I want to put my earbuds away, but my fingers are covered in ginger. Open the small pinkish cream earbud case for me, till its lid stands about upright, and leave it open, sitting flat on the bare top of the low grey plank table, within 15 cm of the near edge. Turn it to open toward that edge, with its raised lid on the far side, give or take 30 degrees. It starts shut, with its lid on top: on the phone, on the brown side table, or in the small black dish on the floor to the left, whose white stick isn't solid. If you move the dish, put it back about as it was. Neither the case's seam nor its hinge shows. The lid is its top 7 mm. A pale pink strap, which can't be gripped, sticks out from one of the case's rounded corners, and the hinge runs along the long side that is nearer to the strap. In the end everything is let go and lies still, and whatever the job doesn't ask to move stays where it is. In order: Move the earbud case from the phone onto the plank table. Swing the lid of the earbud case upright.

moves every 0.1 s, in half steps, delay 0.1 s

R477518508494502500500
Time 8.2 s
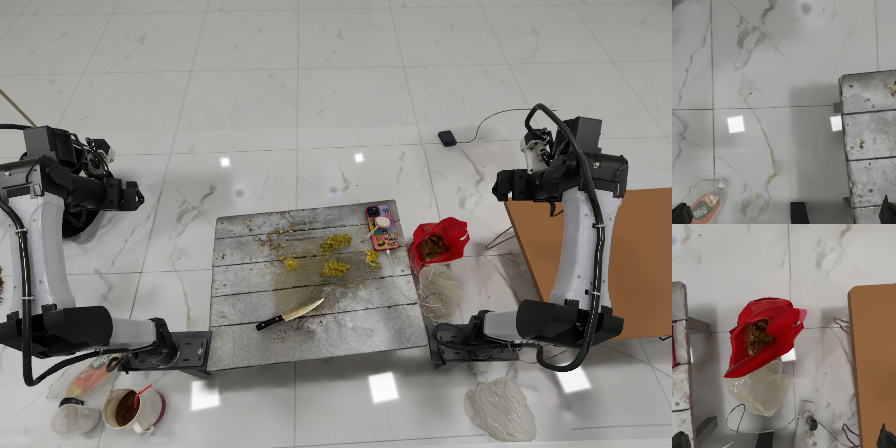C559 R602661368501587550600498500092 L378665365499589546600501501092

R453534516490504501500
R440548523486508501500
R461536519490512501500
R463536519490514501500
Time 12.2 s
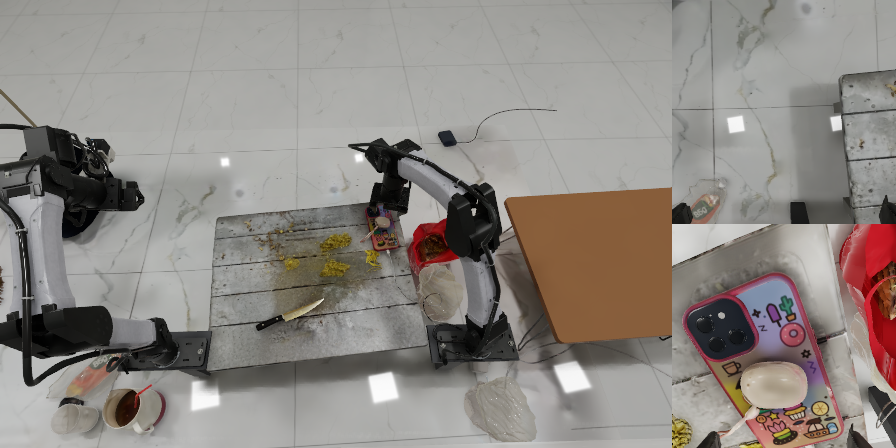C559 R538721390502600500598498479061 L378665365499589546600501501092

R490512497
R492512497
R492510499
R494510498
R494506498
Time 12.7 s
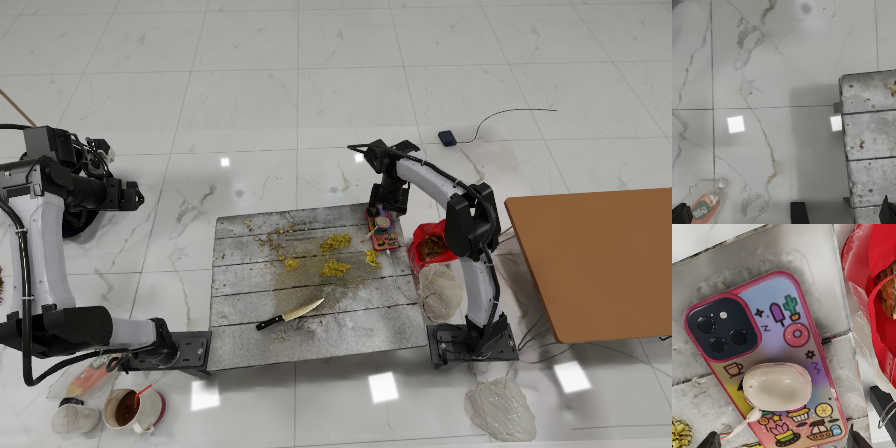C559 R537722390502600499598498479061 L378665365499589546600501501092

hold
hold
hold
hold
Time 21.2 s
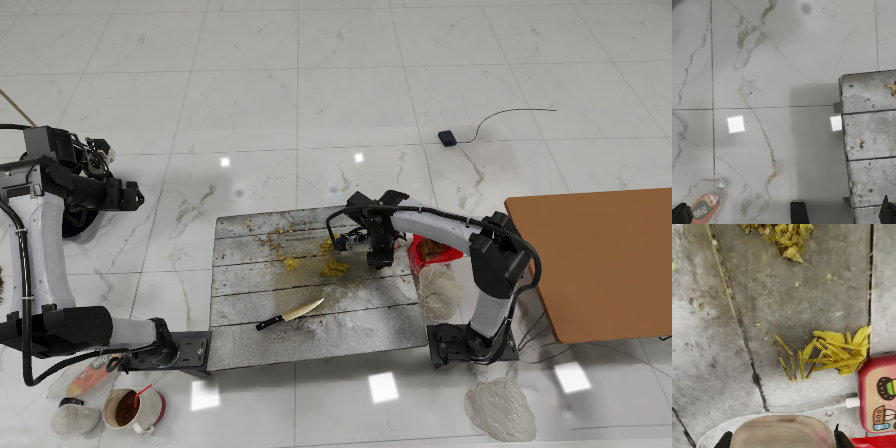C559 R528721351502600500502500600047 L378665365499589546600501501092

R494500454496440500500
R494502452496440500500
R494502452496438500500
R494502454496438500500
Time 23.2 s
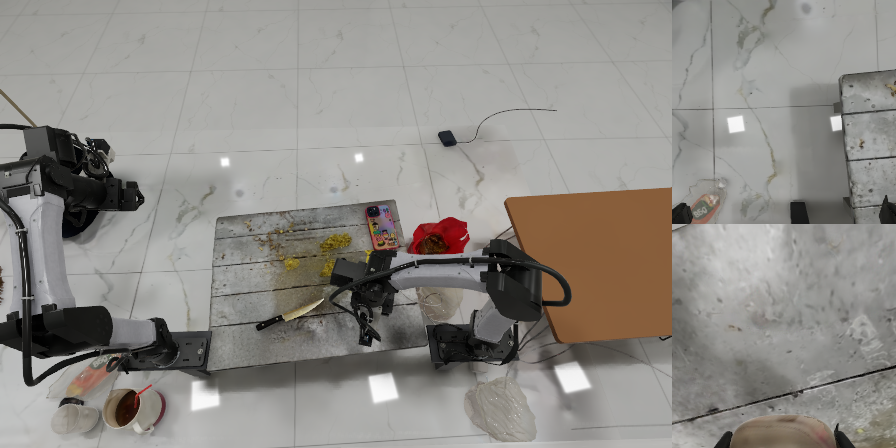C559 R521727319500600501402500518047 L378665365499589546600501501092

R509528485496466494500
R509528485496468494500
R509528485495468492500
R511530485495472492500
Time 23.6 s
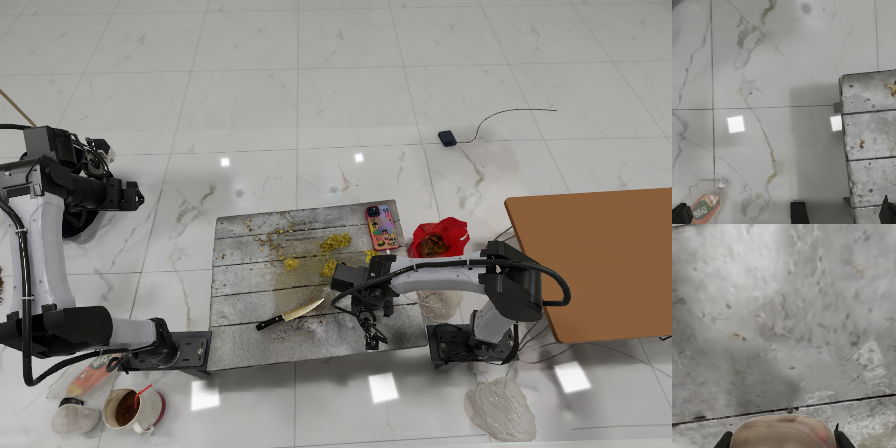C559 R521729318499600501400499503047 L378665365499589546600501501092

R511526489495478492500
R513524491493486490500
R511520491493490490500
R511520491493492490500
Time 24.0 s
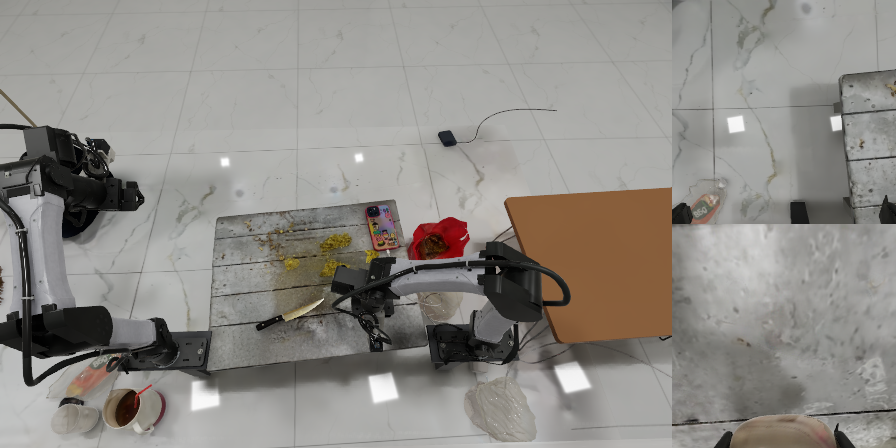C559 R521730317498600502400498495047 L378665365499589546600501501092

R511520491493494492500
R511520491495494492500
R510516493495496492500
R506510496496498496500
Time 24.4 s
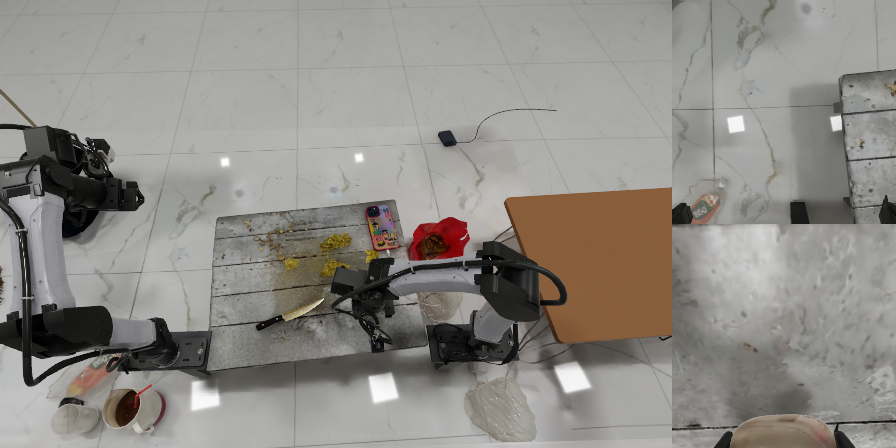C559 R522732317500600501400500493047 L378665365499589546600501501092

R502504496
hold
R502500496
hold
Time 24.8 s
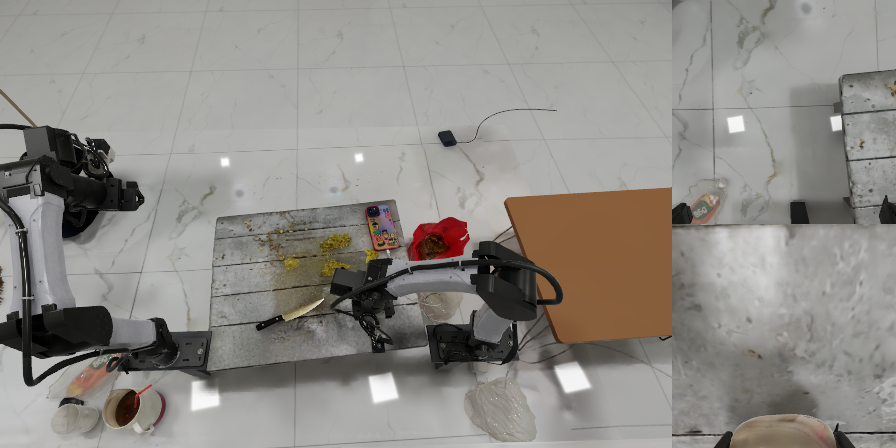C559 R522733317502600500400502492047 L378665365499589546600501501092

hold
hold
hold
R500502502
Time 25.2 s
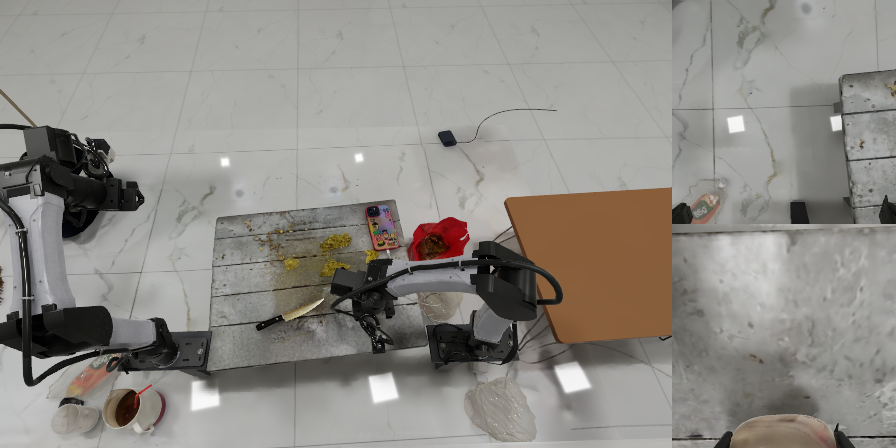C559 R522733316502600499400502492047 L378665365499589546600501501092

R500508502
R500510500
R498512500
R500514500
R500516502
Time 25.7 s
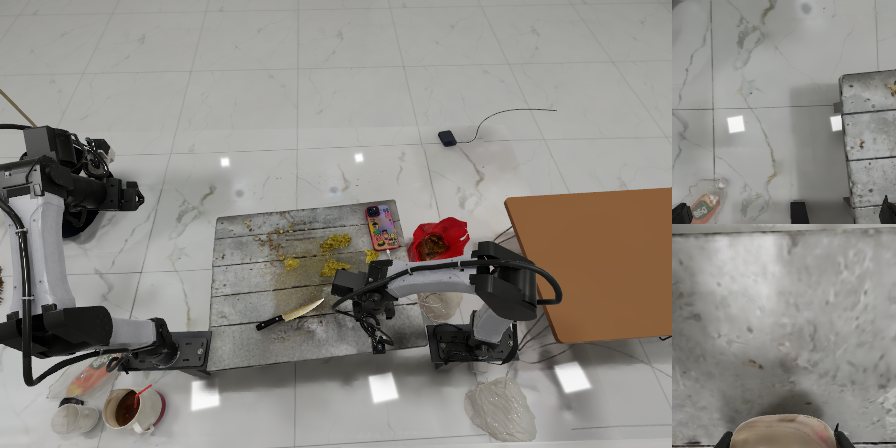C559 R522734316501600499400501492047 L378665365499589546600501501092

R502518500
R500518500
R500518500
R500518502
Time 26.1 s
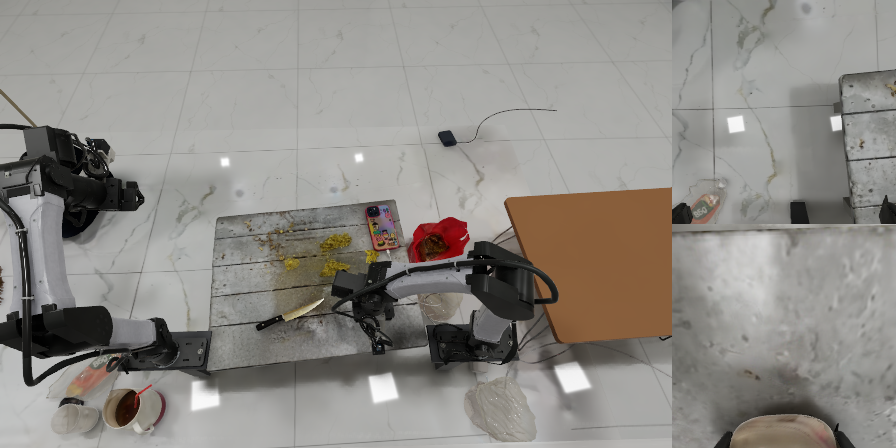C559 R522736316501600499400501492047 L378665365499589546600501501092

R502518500
R500500500500500500500
hold
R500498500
hold
R500496500
R500494500
R500492502
R498492502
R498492500500500502516
R498492500500500502516
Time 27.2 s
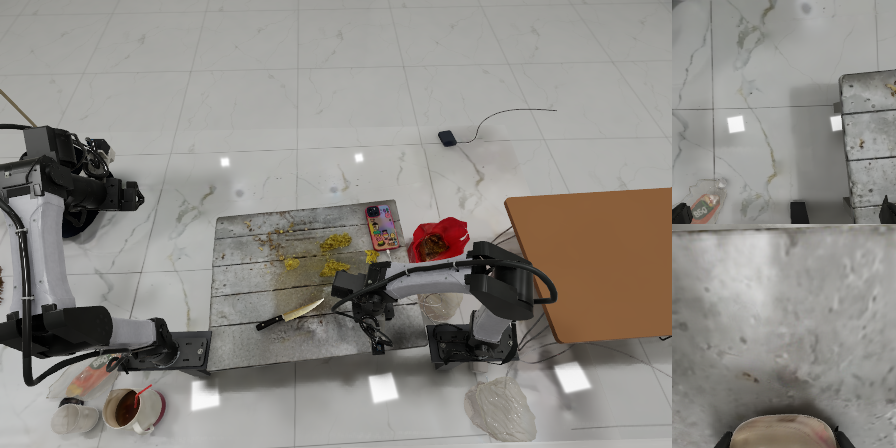C559 R522737316501600499400501492050 L378665365499589546600501501092

R498492500500500502510
R498492500
R496492502
R496492502
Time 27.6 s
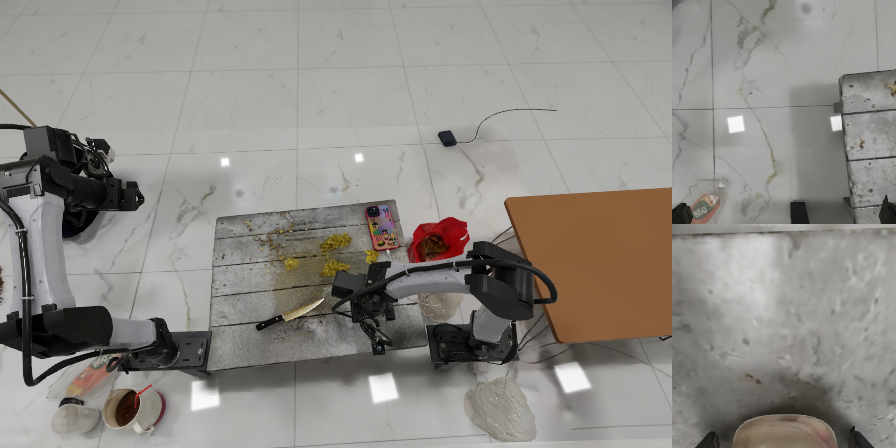C559 R522737316501600499400501492063 L378665365499589546600501501092

R496482502
R496472500
R490474503502544504500
R482480505502590506500
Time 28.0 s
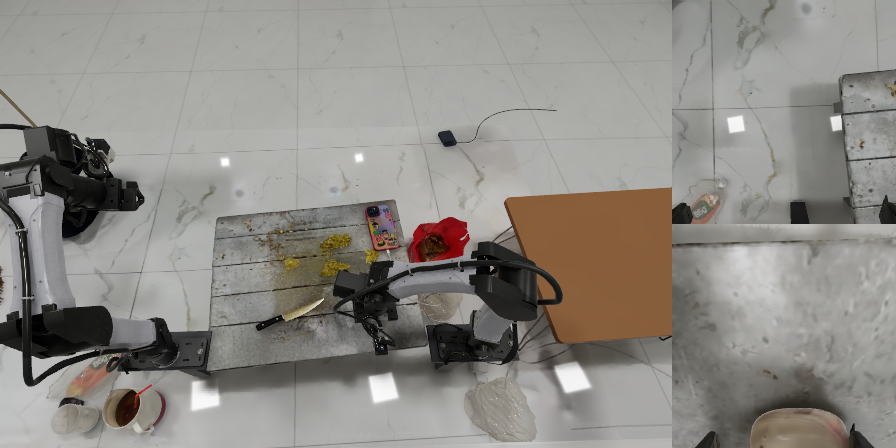C559 R524735316502600499400502493063 L378665365499589546600501501092

R484488505502628504500
R486492505502648502500
R486492505502658502500
R484492505502662502500
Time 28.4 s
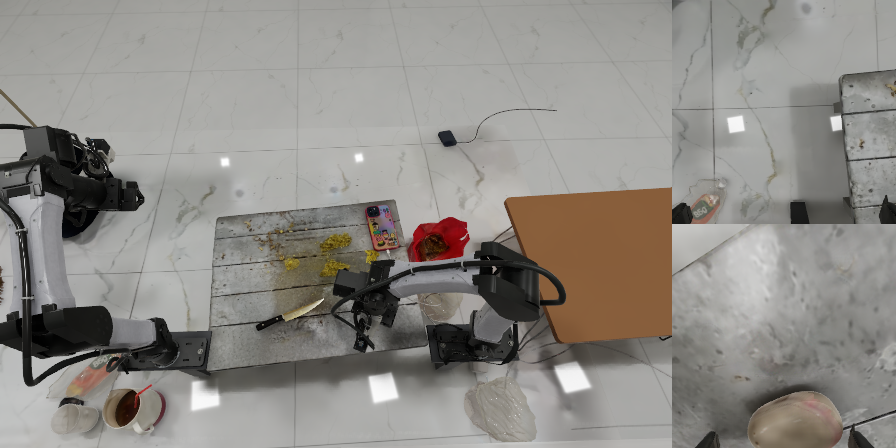C559 R523734316502600499411502546063 L378665365499589546600501501092

R486494505502664502500
R487494507504666502500
R487496507504622502495
R487496507504576502495
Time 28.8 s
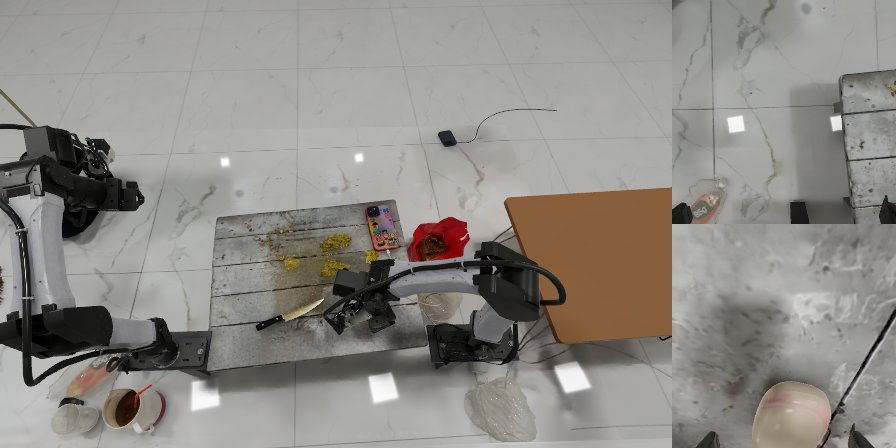C559 R523733316502600499467501594062 L378665365499589546600501501092

R487498507504540502492
R487498507504522502492
R487498507504514502492
R487498509504510502495
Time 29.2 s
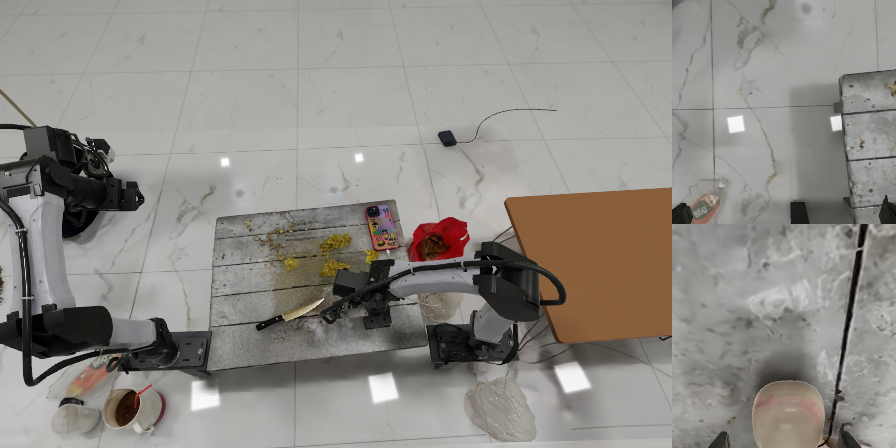C559 R523733317502600499488501599051 L378665365499589546600501501092

R487498509504506502500
R487498509504506502500
R490500507
R496504504
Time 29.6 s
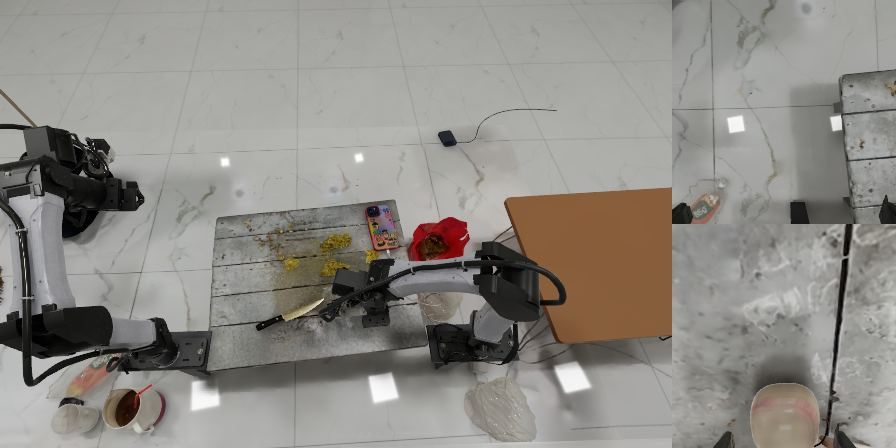C559 R522733317501600500491500600047 L378665365499589546600501501092

R500504504
R500504502
hold
hold
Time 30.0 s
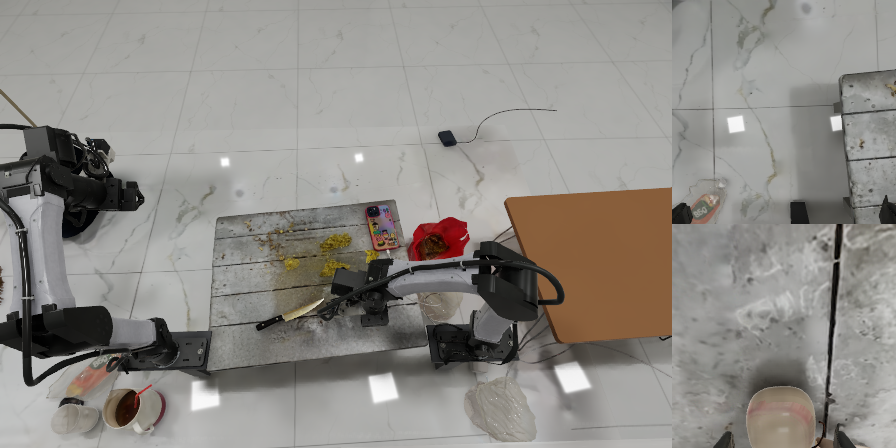C559 R522733317501600500493500600047 L378665365499589546600501501092

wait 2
R496502498
R490502497500496500500
R488504495
R486504495500494500500
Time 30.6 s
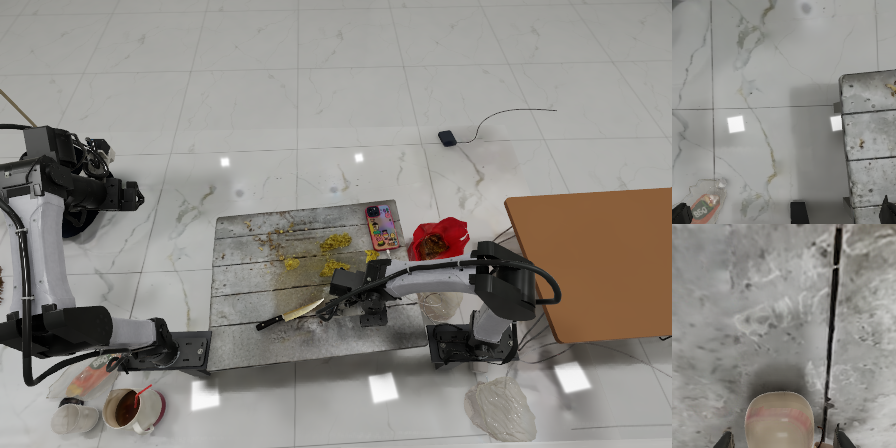C559 R521733317502600500492500600047 L378665365499589546600501501092

R490502497
R494500498
hold
hold
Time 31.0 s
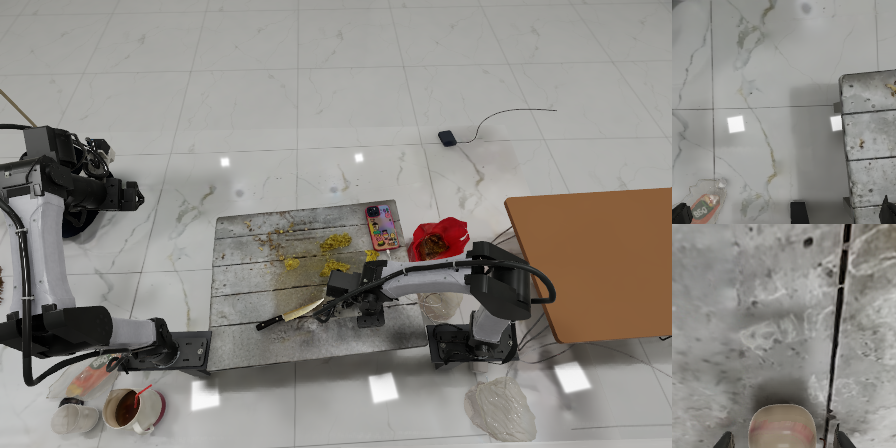C559 R520734317502600500491500600047 L378665365499589546600501501092

hold
R500502498
R500504498
R500504498
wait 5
R502504500
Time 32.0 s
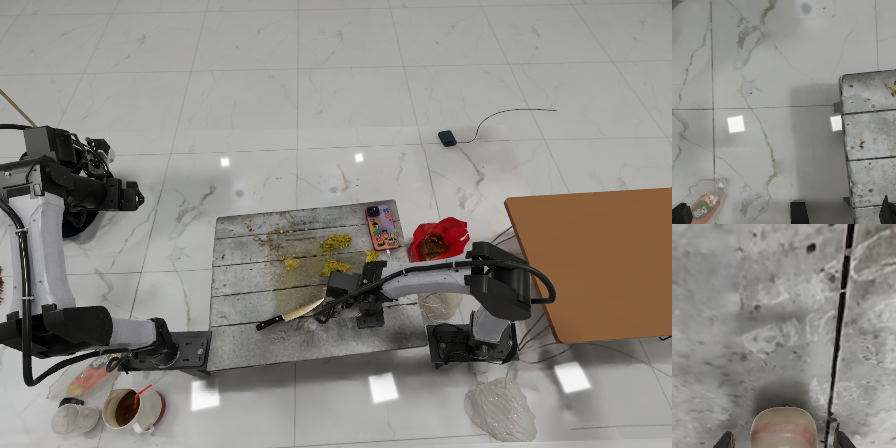C559 R519734317501600501490499600047 L378665365499589546600501501092

R504504500
R504502500
R504502500
R504502500
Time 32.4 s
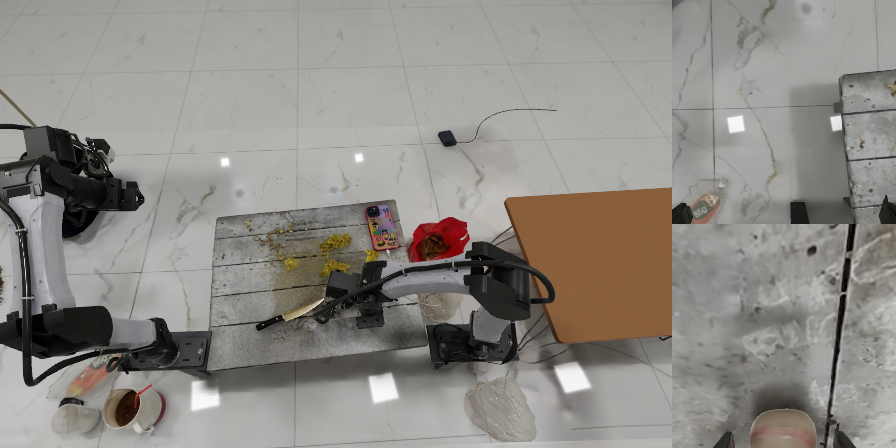C559 R519734317502600501490500599047 L378665365499589546600501501092

R504502500
R504502500
R504502500
R504502500
R504502500
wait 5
R502500500
R502502500
hold
hold
R500498500500500500495
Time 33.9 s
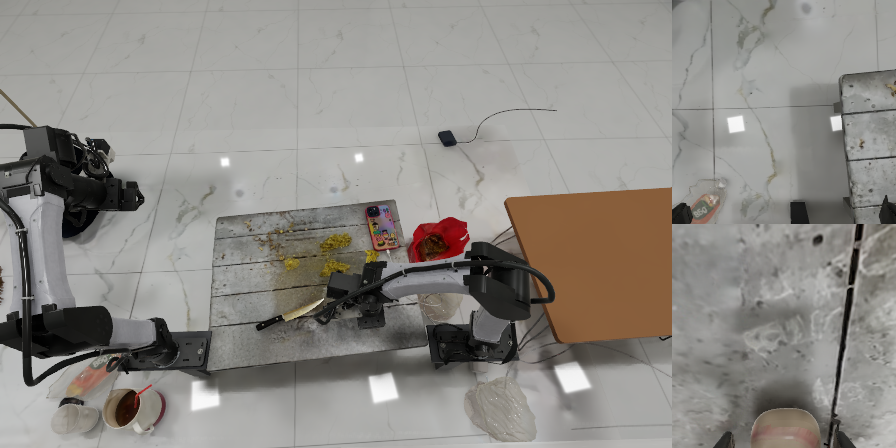C559 R520734317502600500490500599047 L378665365499589546600501501092

R500498500500500500495
R498498500500500500495
R500498500500500500495
R500498500500500500495
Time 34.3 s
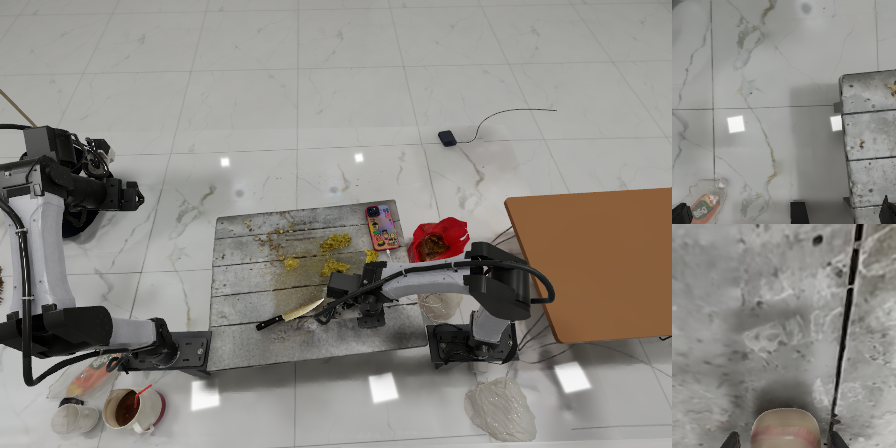C559 R520734317502600500490500599040 L378665365499589546600501501092

R500498500500500500495
R500498500500500500495
R498498500500500500495
R498498500500500500495
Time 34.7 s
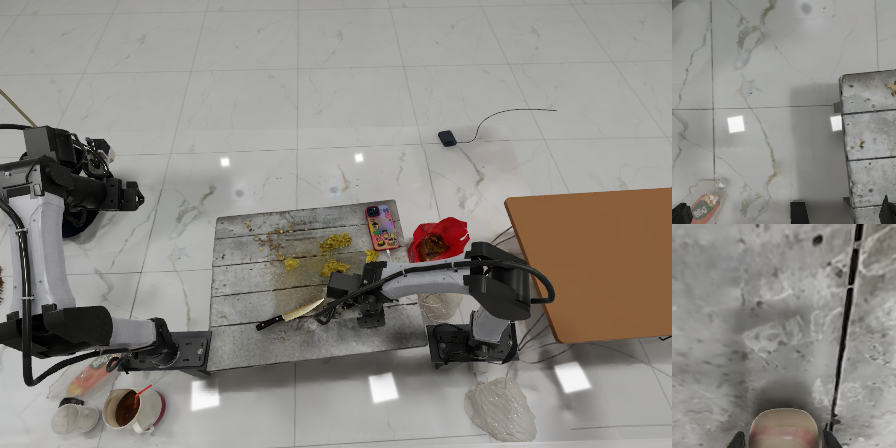C559 R520734317502600500490500599036 L378665365499589546600501501092

R498498500500500500495
R498498500500500500508
hold
R496498500
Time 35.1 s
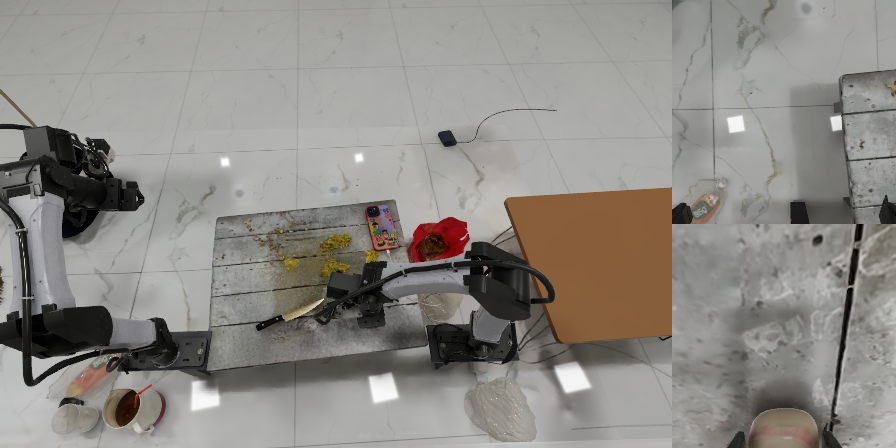C559 R520734317502600500490500599036 L378665365499589546600501501092

R496498500
R496498500
R496498500
R496498500
R496498500
R496498500
R496500500
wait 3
R500500500500500500514
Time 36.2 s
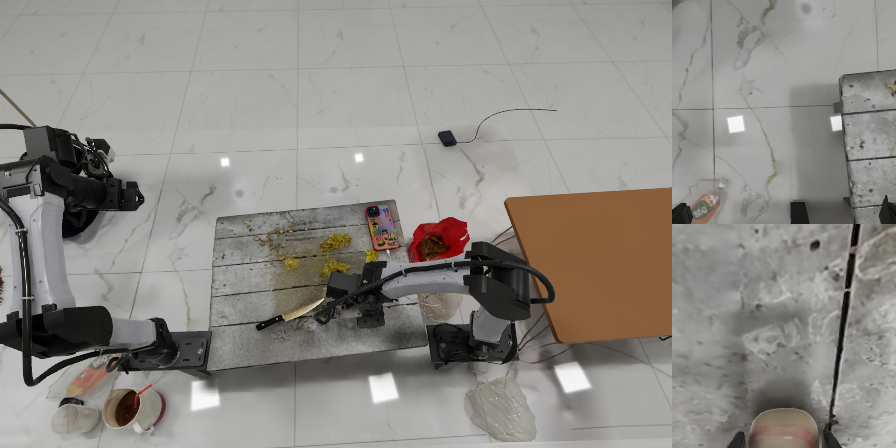C559 R520734317502600501490500599036 L378665365499589546600501501092

R500500500500500500507
hold
hold
hold
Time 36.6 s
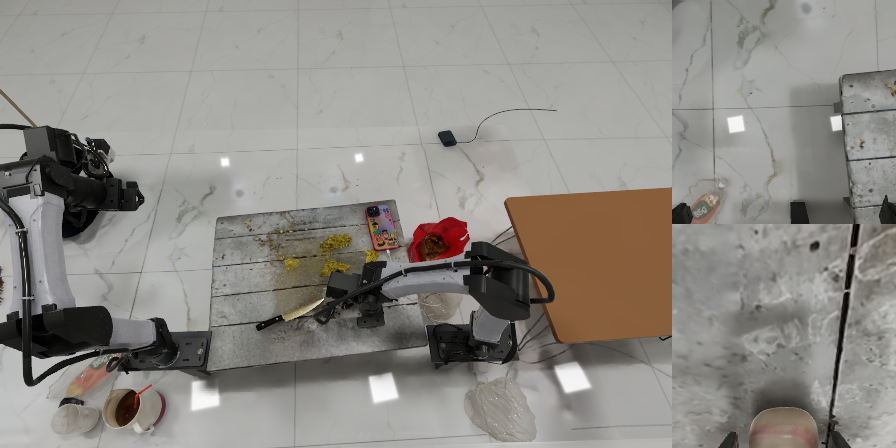C559 R520734317502600501490500599043 L378665365499589546600501501092

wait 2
R498500500
R498498500
R496498500
R496496500500502502500
R498498500
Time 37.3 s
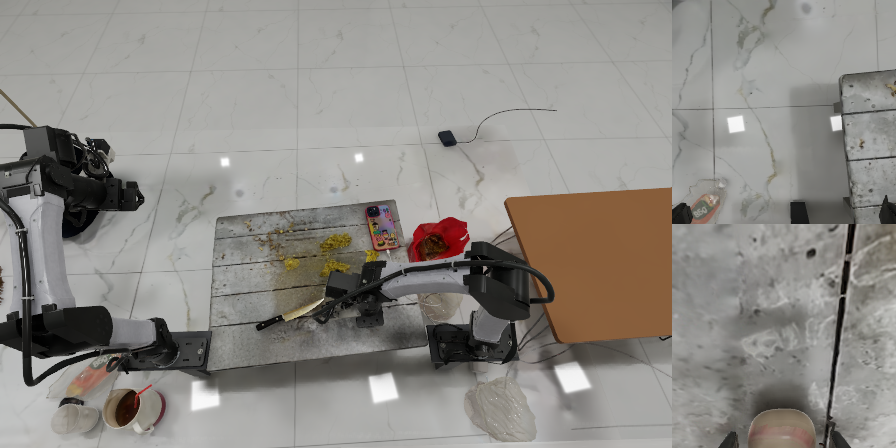C559 R519734317501600501490499599043 L378665365499589546600501501092

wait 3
R500498500500500500495
R500500500500500500495
R498498500500500500495
R500500500500500500495
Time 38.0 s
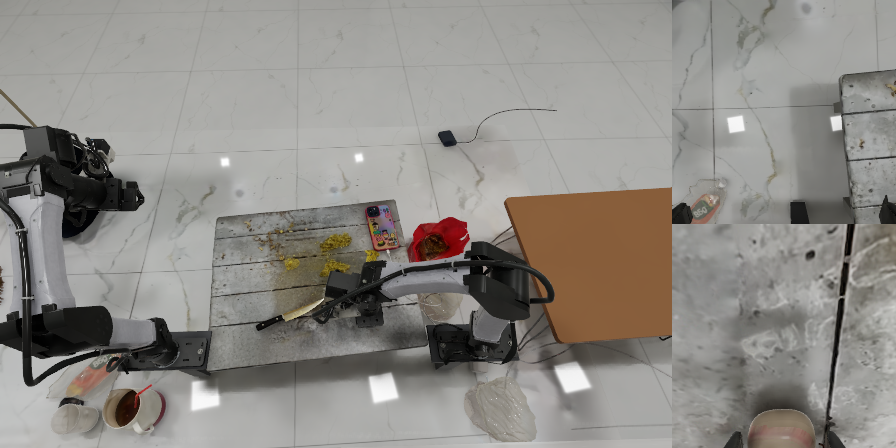C559 R519734317501600501490499599038 L378665365499589546600501501092

R500500500500500500495
R500500500500500500495
R500500500500500500495
R500500500500500500495
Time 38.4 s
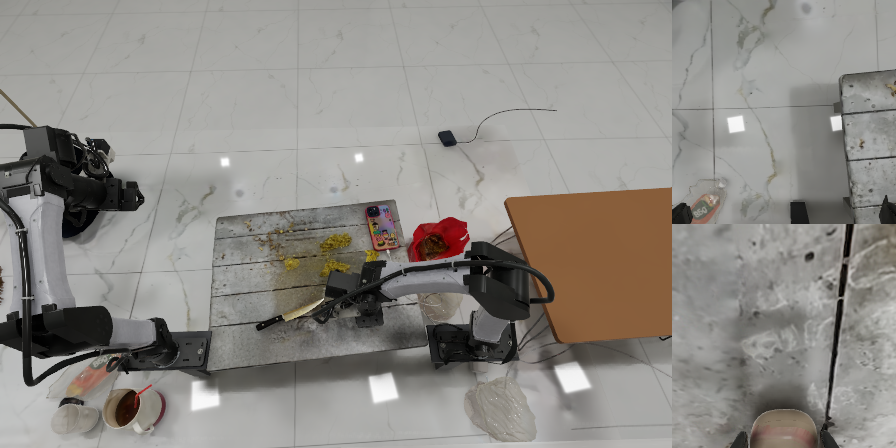C559 R519734317501600501490499599033 L378665365499589546600501501092

R500500500500500500495
R500500500500500500508
hold
hold
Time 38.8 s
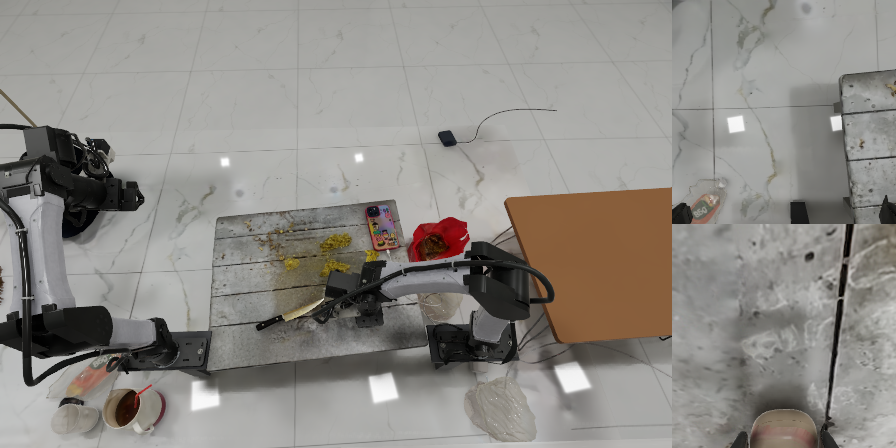C559 R519734317501600501490499599033 L378665365499589545600501501092

hold
R500500500500500500514
R500500500500500500507
hold
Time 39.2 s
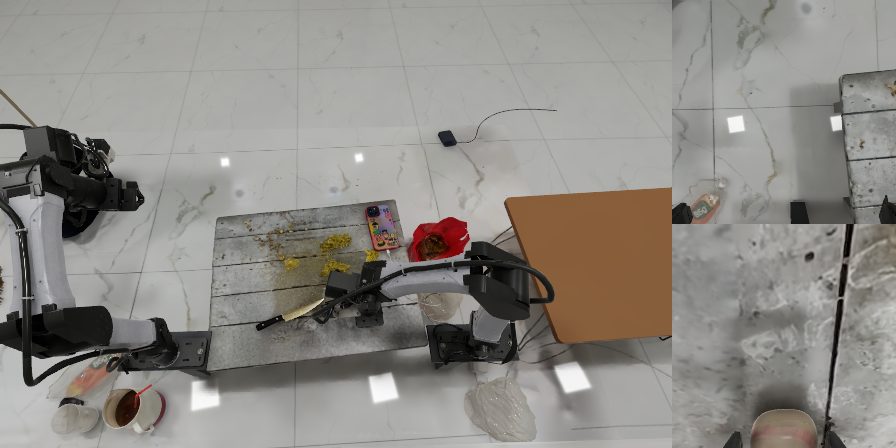C559 R519734317501600501490499599041 L378665365499589545600501501092

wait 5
R502500500
R502502500
hold
R504502500
R504502500
R504502498
R504502500
R504502500
R504502498
R504502498
R504502500
R504502500
R504502498
R504502500
R504502500
hold
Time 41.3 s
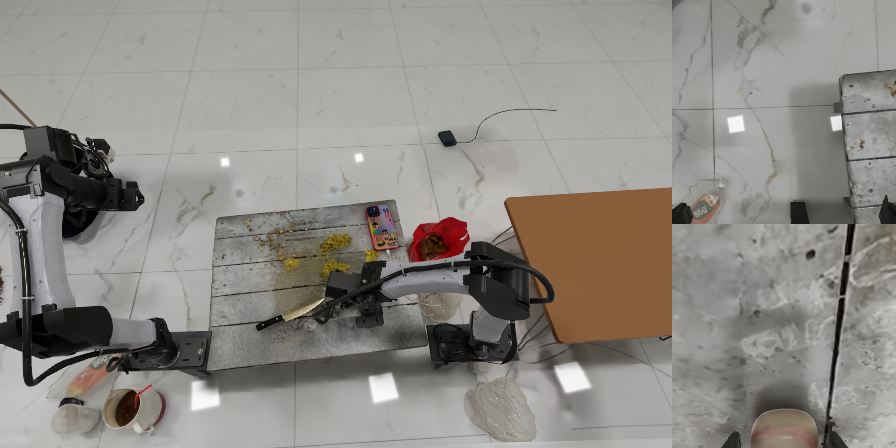C559 R519734317501600501490499599041 L378665365499589545600501501092

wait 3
R500500500500500500495
R500498500500500500495
R500500500500500500495
R500500500500500500495
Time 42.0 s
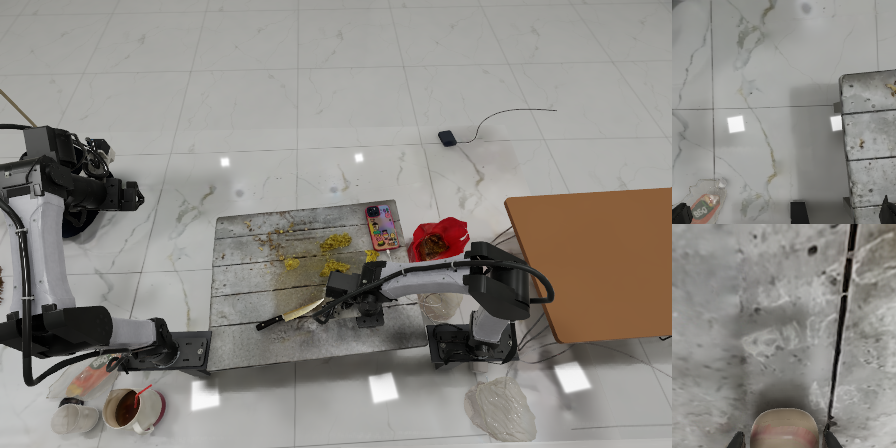C559 R519734317502600501490500599036 L378665365499589545600501501092

R500500500500500500495
R500498500500500500495
R500500500500500500508
hold
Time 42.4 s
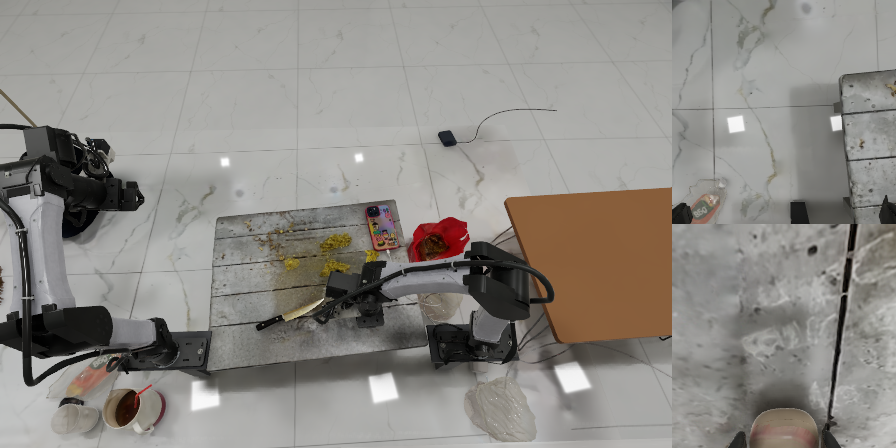C559 R519734317502600501490500599035 L378665365499589545600501501092

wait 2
R498496500
R498492500500500502500
R494490500500500506500
R494486500500500506500
R496486502
R496488502
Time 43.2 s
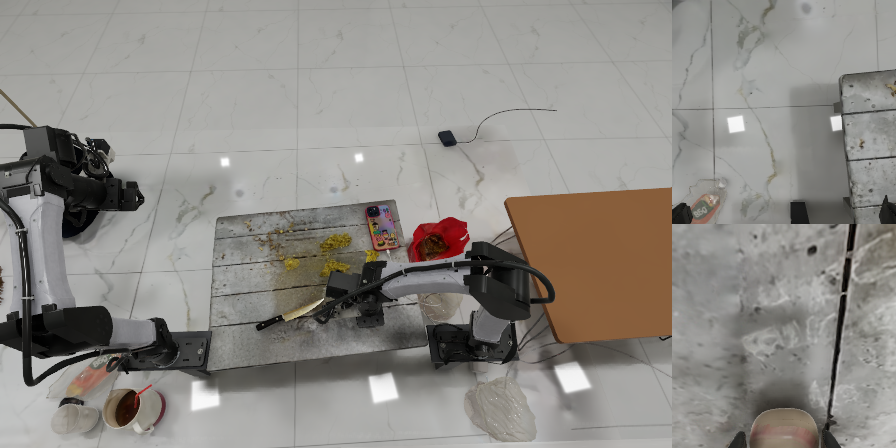C559 R519734317501600501490499599035 L378665365499589545600501501092

R494490502
R494490502
R494490502
R496492502
R496494500
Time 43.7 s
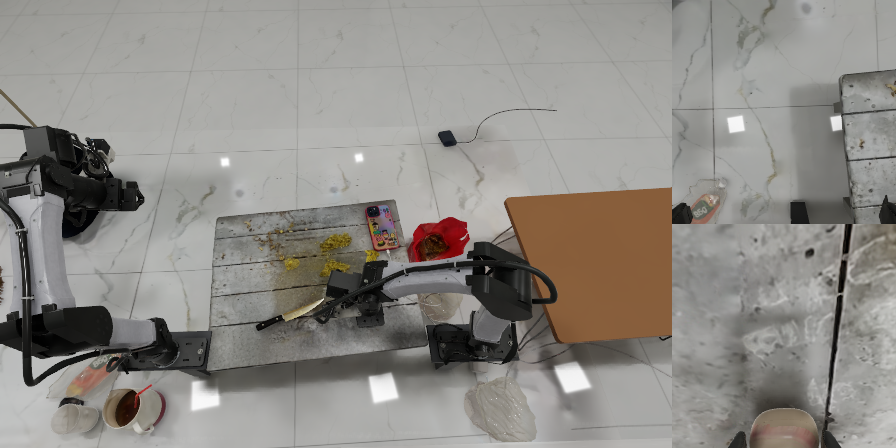C559 R519733317500600501490499599035 L378665365499589545600501501092

R498496500
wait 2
R500504500
R500508500498500496500
R504510498
R502510498
R500510498498500496514
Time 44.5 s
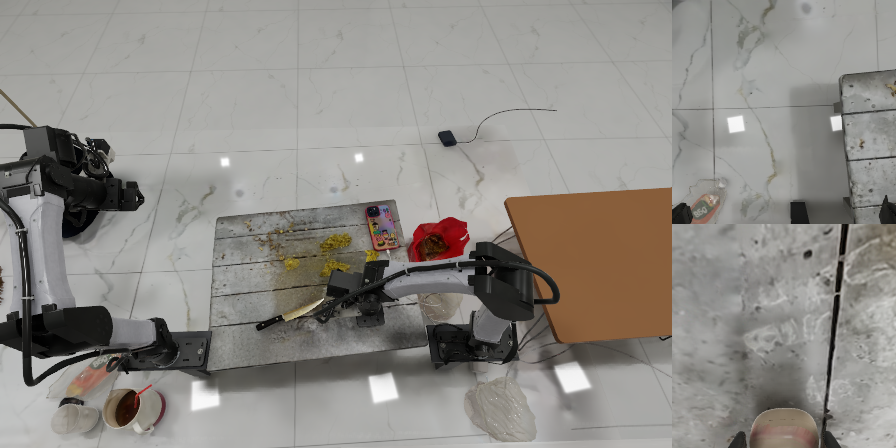C559 R519733317500600501490499599035 L378665365499589545600501501092

R500510498498500496505
R500510498
R500510498
R500508498
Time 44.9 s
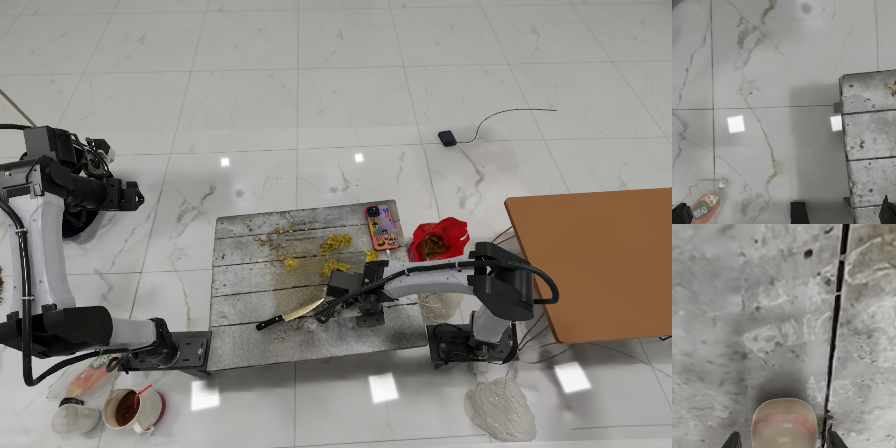C559 R519733317500600501490499599040 L378665365499589545600501501092

R498506498
hold
hold
R496498500
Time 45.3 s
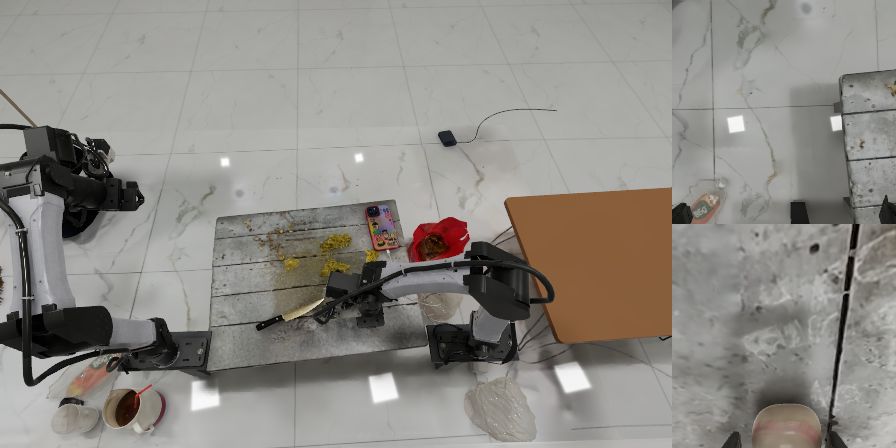C559 R519734317502600500490500599040 L378665365499589545600501501092

hold
hold
hold
hold
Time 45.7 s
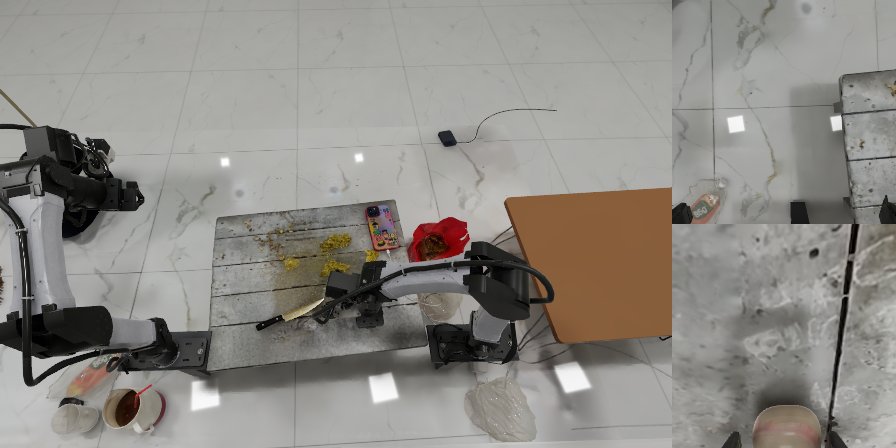C559 R519734317501600500490500599040 L378665365499589545600501501092

hold
R500500500500500500495
R500500500500500500495
R500500500500500500495
R500500500500500500495
R500500500500500500495
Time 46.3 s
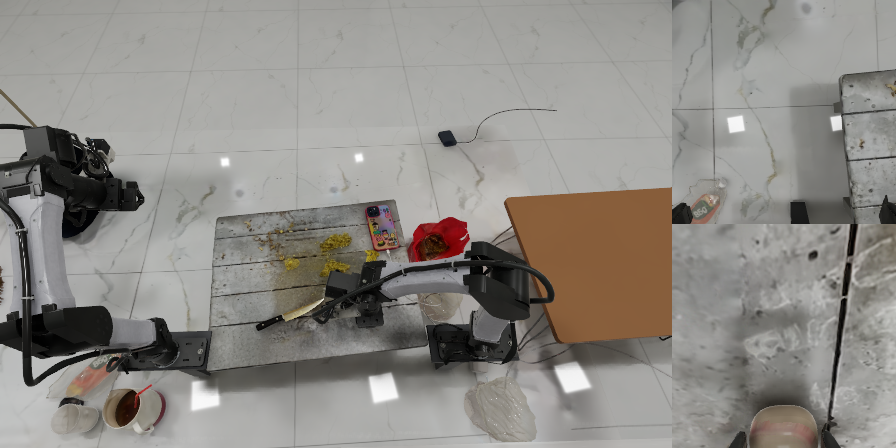C559 R519734317501600500490500599034 L378665365499589545600501501092

R500500500500500500495
R500500500500500500495
R502500500500500500508
hold
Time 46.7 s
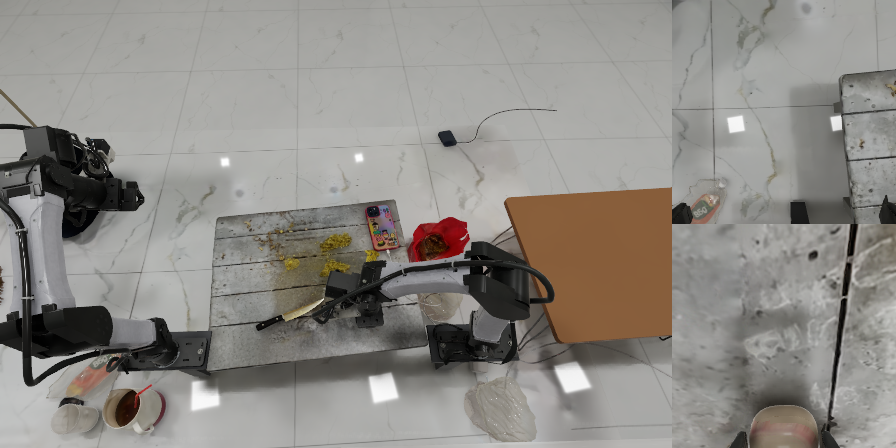C559 R519734317501600500490500599034 L378665365499589545600501501092

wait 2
R500498500
R498494500500500502500
R498492500
R498490500500500504500
R498490500
R496490502
R496490502
R496490502
R498490502
R496490502
R496490500
R498490502
R498492502
R498496502
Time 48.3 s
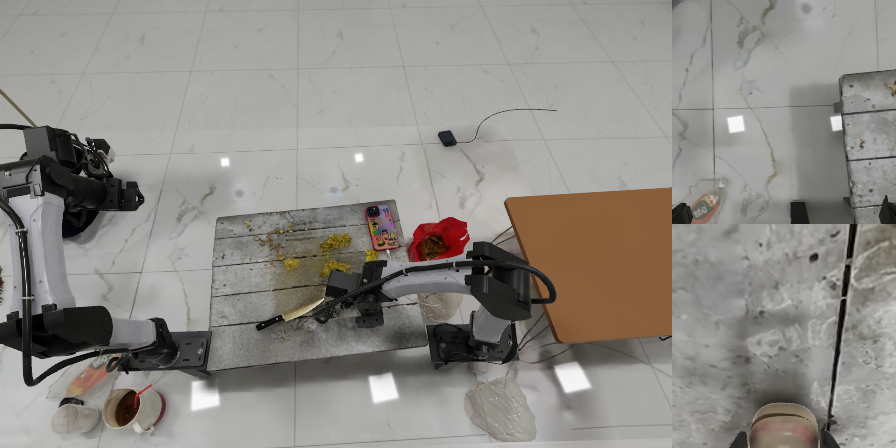C559 R519733317500600500490500599034 L378665365499589545600501501092

hold
hold
hold
R500494500486500499500
R500490502470500498500
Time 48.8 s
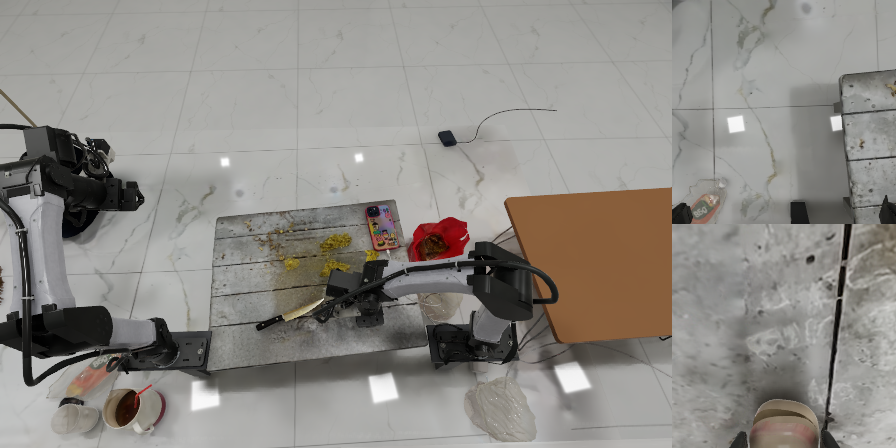C559 R519732317500600499490501599034 L378665365499589545600501501092

R494488500456498499500
R490496495450494498500
R493506488444492496500
R493508485442492496500
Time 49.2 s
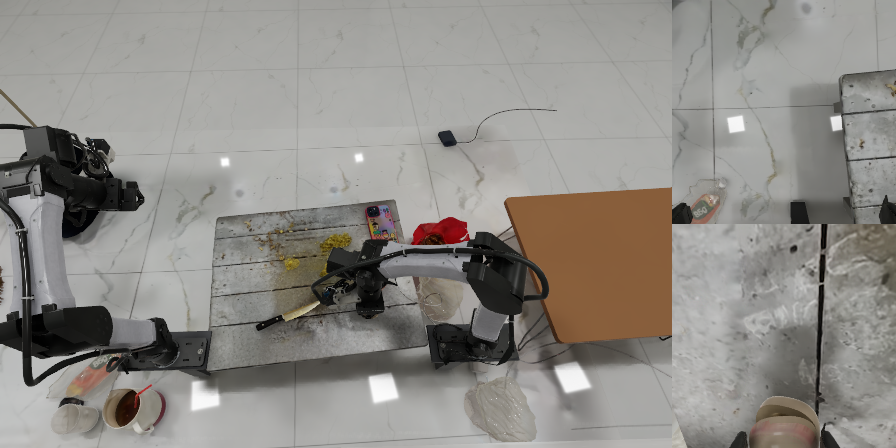C559 R519729319501598480493520598034 L378665365499589545600501501092

R491508487442492498500
R489508487442492498500
R489510489442494498500
R489512489442494500500
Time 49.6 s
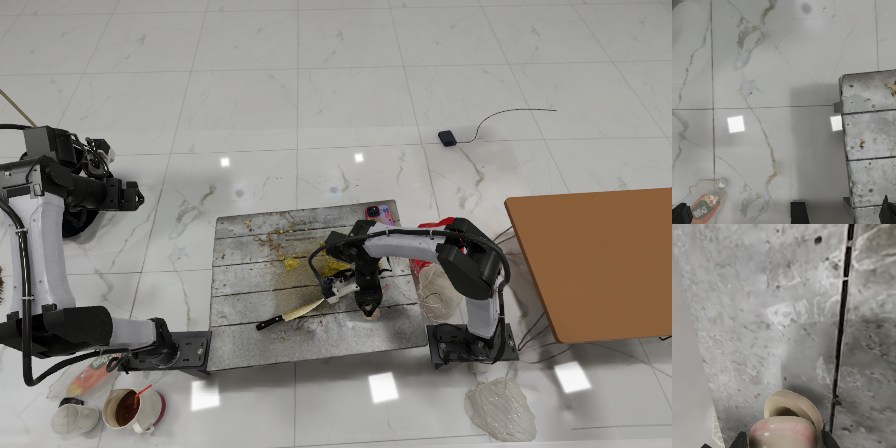C559 R520728319506588453494547588034 L378665365499589545600501501092

R489512491442496500500
R489512491442496500500
R487514491458498505500
R487516491477498508500
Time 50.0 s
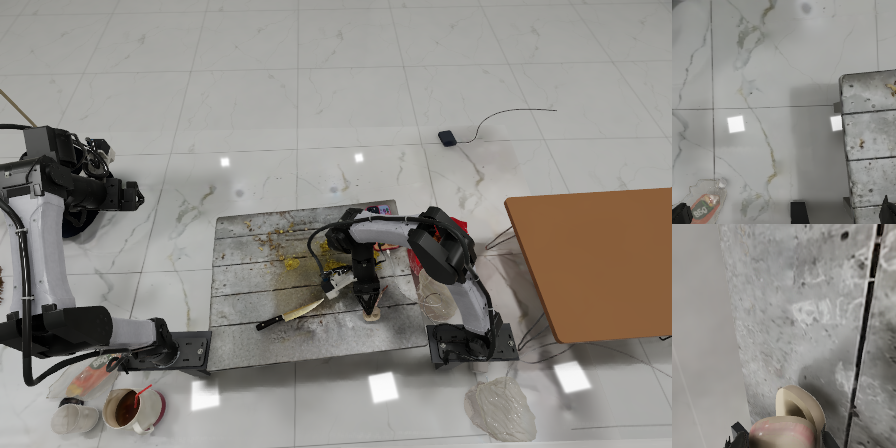C559 R520729319510571430496571571034 L378665365499589545600501501092

R491510491486498505500
R495508490490500501500
R499512490492500499500
R501514490492500497500
